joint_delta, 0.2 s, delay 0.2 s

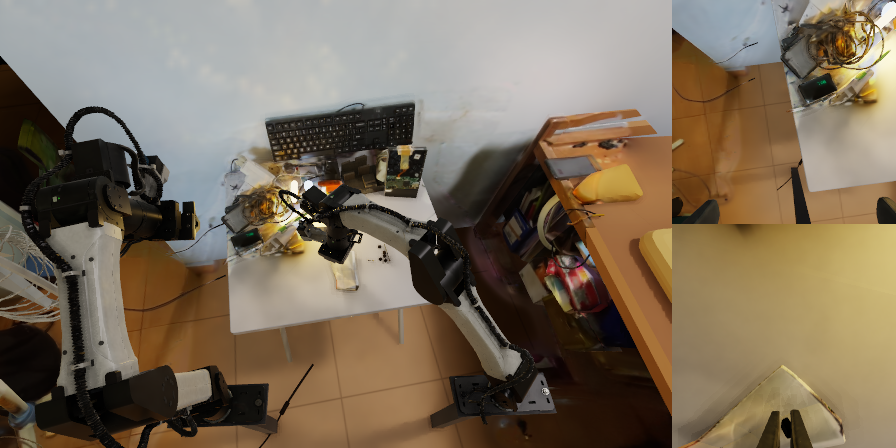R joints 45 142 125 -71 0 -17, 344 35 23, 2 2 -100, 89 -46 1, 7. L joints 13 77 98 -84 7 11, 275 355 301, 47 -1 -88, 1 -100 2, 94. Camera -106 37 848, 56 0 -83, -3 -100 -2

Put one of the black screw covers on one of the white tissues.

R500500500500500500515
